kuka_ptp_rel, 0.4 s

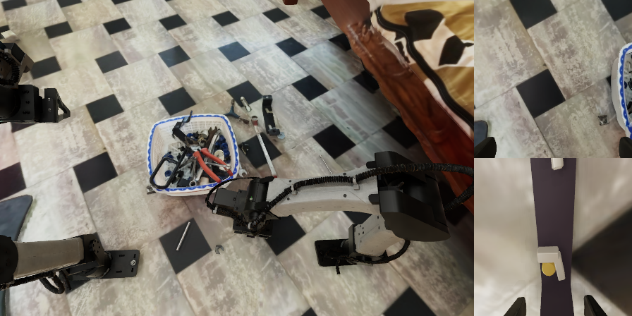R joints 75 101 60 -49 -1 87, 76 -67 28, -1 0 -100, -21 -98 0, 43. L joints 13 77 98 -83 5 10, 278 398 315, 48 1 -88, 2 -100 0, 94. Camera -80 1 715, 50 -5 -87, -5 -100 3

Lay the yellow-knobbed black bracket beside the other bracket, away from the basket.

R: PTP_REL {A1 -0.07, A2 -0.05, A3 -0.17, A4 0.13, A5 0.00, A6 -0.06}
R: GRIP(43.8)
